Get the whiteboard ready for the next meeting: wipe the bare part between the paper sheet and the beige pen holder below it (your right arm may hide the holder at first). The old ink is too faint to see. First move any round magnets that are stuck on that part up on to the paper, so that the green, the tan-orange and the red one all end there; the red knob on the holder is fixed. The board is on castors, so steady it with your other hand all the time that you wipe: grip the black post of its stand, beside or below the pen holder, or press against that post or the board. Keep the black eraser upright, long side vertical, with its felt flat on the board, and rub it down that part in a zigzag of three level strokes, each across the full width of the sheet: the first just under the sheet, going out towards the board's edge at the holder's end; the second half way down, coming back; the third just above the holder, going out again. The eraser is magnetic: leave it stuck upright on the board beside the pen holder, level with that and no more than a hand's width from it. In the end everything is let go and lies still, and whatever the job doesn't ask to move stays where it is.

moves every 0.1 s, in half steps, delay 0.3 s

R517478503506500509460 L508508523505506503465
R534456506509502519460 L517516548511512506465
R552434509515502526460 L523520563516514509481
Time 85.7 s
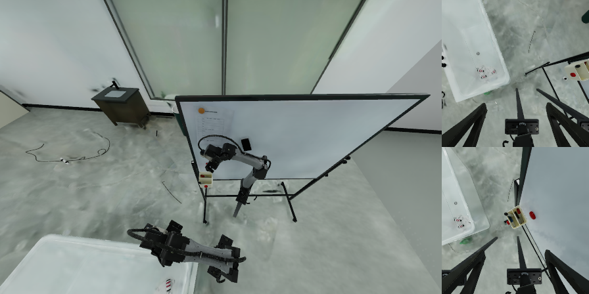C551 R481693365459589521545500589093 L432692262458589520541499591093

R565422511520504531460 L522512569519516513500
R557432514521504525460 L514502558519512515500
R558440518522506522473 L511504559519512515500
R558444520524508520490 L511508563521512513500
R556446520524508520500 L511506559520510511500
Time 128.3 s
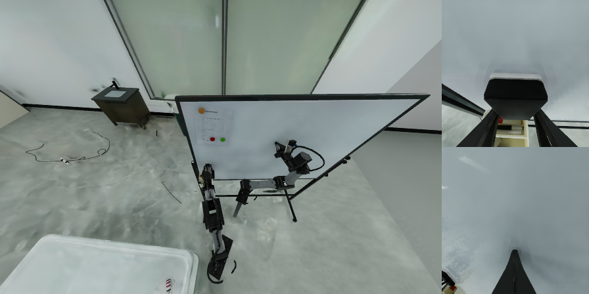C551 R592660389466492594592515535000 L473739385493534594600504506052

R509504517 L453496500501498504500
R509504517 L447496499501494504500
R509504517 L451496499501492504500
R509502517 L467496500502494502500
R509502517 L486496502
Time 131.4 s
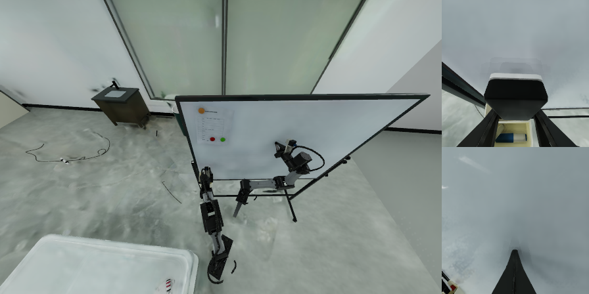C551 R592660389466492594592515535000 L471743379497539592600503501052

R509504517 L565502490510492498490
R509504517 L548520494510492498490
R509504517 L532542494510492498490
R509504517 L513568496506492499490
R509504517 L503582491504494497490
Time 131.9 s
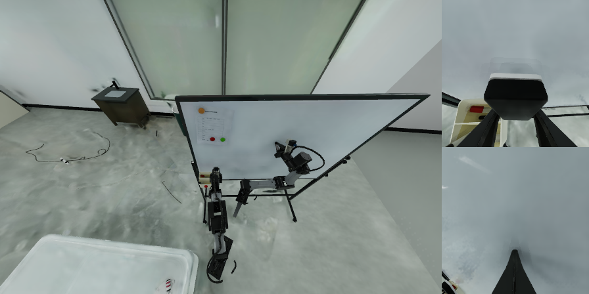C551 R592660389466492594592515535000 L491744379499538592600504499052

R509504517 L499578492506496497490
R509504517 L499566496508496499490
R509504517 L500562498510498498490
R509502517 L500558498510498498490
R509504517 L502534498510498498490
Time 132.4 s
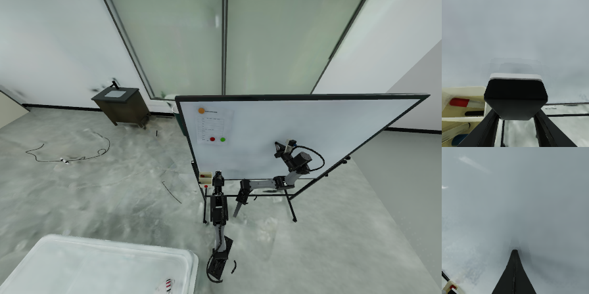C551 R592660389466492594592515535000 L494761378497539592600504501052

R509502517 L500514514512498498490
R509504517 L501498528514498498490
R509504517 L501496538512498498490
R509504517 L501498528508498499490
R509502517 L502496522
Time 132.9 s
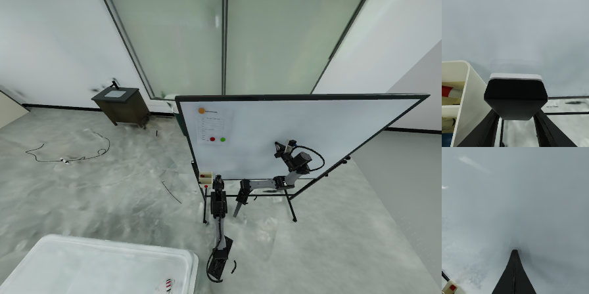C551 R592660389466492594592515535000 L494775378497540592600504501052

R509504517 L503494518
R509504517 L503496518
R509504517 L504502513
R509504517 L504510511
R509504517 L504512511
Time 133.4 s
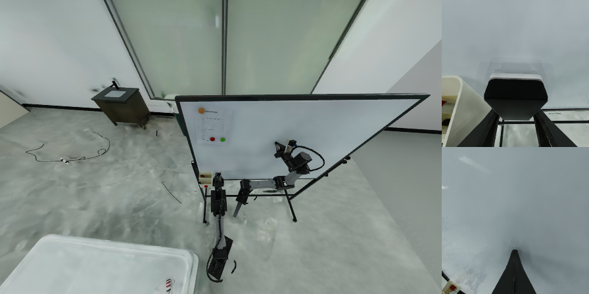C551 R592660389466492594592515535000 L493774384496535594600505502052

R509504517 L504512513
R509502517 L504512513
R509504517 L504512513
R509504517 L504512513
R509504517 L504512513
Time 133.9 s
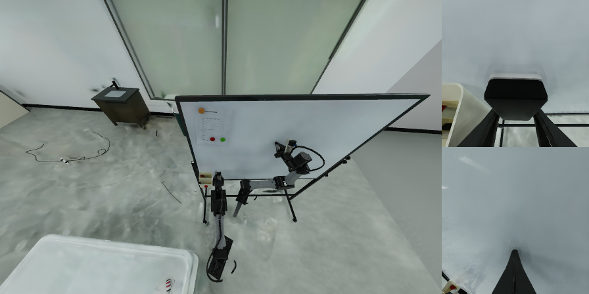C551 R592660389466492594592515535000 L493773386496533594600505503052

R509502517 L504512513
R509504517 L504512513
R509504517 L504512513
R509504517 L504512513
R509502517 L504512513
R509504517 L504512513
R509504517 L504512513
R509504517 L504512513
R509502517 L504512513
R509504517 L504512509496502499515
R509504517 L505512505495502497515
R509504517 L504512501495500497511
R509504517 L502516487494498499500
R509494505 L496492468495500497507
R509486494 L492468453497500496507
R506484491 L491460451
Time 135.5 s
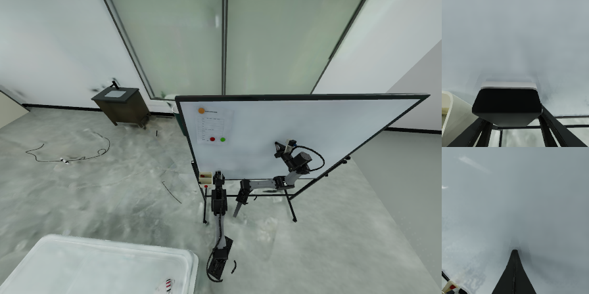C551 R592660389466492594592515535000 L494772388497533595600504501066

R500478478 L487438451502498498500
R488474470499500494500 L487436451502498498500
R478474467498498490500 L486452446
R470476471500496490500 L489460451
R467482475500494490500 L497470458
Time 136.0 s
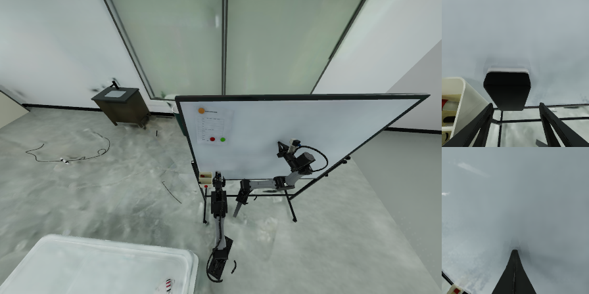C551 R597658388468491594592521533000 L495770380499536593600503500072

R472486479501492492500 L497472462
R476486482499494494500 L498468468
R475486486499494492500 L497468472500500500500
R474488488499494492500 L496472478
R472492493499494492500 L500484486
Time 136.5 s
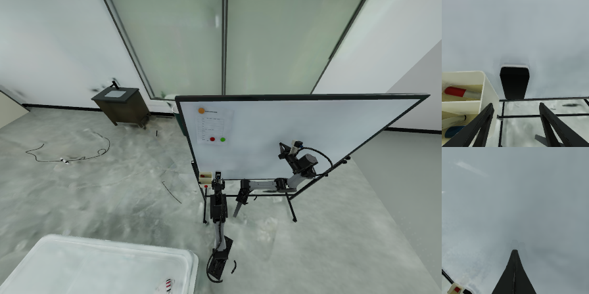C551 R597655383469491595593519532000 L494765373498537593600502501072

R473494495499494492500 L503498491
R475494496499496494500 L505506495
R477492496499496494500 L505506495496498499500
R477492496499496494500 L505506495
R477492496499496494500 L501506496
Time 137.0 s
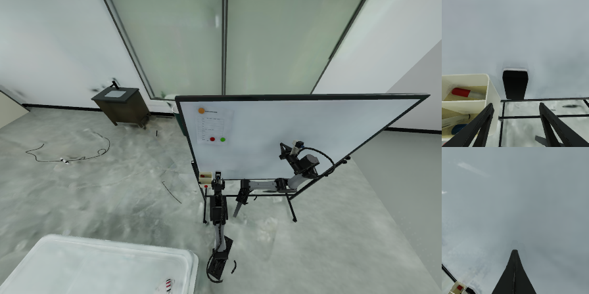C551 R597654382468492594592520533000 L494762372498535594600503501072

R477492496501496494500 L501508494
R477492496501496492500 L503508493
R477492496501496492500 L503508493
R477492496499498494500 L503508493
R477492496499498494500 L503508493
R477492498499498494500 L503508493
R477492498501498492500 L503508493
R477492498499496492500 L503506493
R477492498499496494500 L503504493
R477492498499496494500 L503502495
R475494498501498494500 L501500496
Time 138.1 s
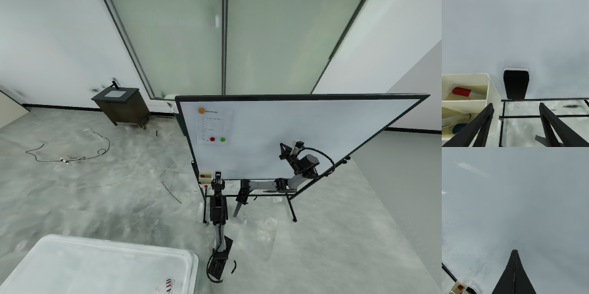C551 R597654382468491594592520533000 L493762372497536593600503502072

R475494498501498494500 L501500496
R477492498499498494500 L501500496
R485492497 L501500496
R487492496 L501500496
R483492497499496494500 L501500496
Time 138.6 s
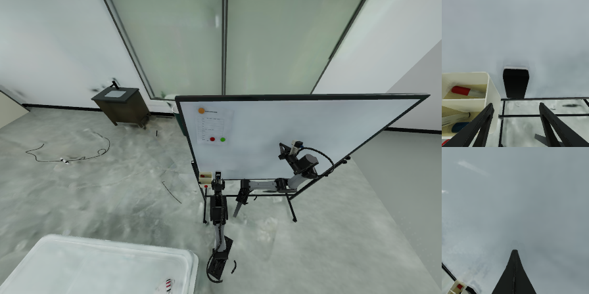C551 R596654382468492594592518533000 L494763372497537593600502502072

R481494497499496494500 L501500496
R481494497499498494500
R477494498501498494500
R477494498501498494500 L500496500
R479494498499498494500 L500494500
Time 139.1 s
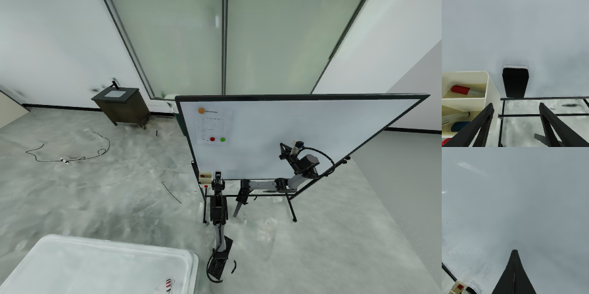C551 R597654382468492594592520533000 L494763371497537593600502502072

R485492497 L500494502
R487492496 L500494502
R483492497 L500494502
R481494497499496494500 L500494502
R481494497499496494500 L498494502
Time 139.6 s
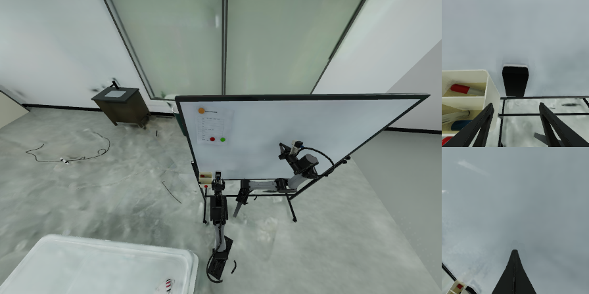C551 R596654382468492594592519533000 L494764371497538593600502502072

R481494497501498494500 L498494502
R477492498501498494500 L500494502
R477492498501498494500 L500494502
R481492497 L500494502
R485492497 L498494502
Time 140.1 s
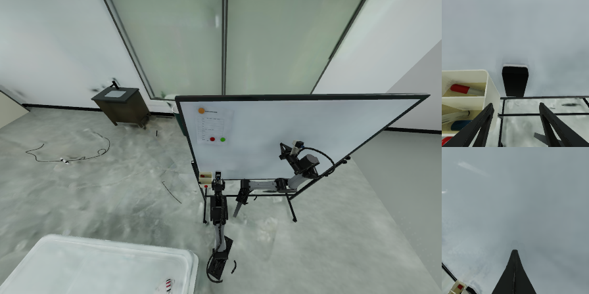C551 R596654382468492594592519533000 L494764371497538593600502502072

R485492497 L498494500
R485492497 L498494500
R485492497 L498494502
R485492497 L498494502
R485492497 L498494502
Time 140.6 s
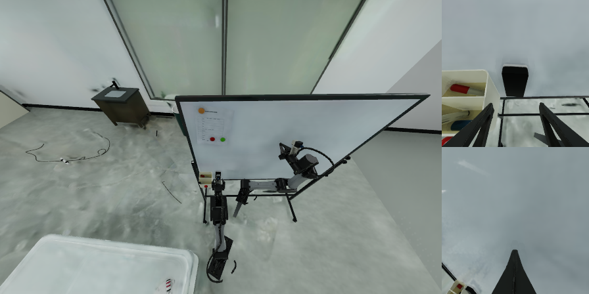C551 R596654382468492594592518533000 L494764371497538593600502502072

done
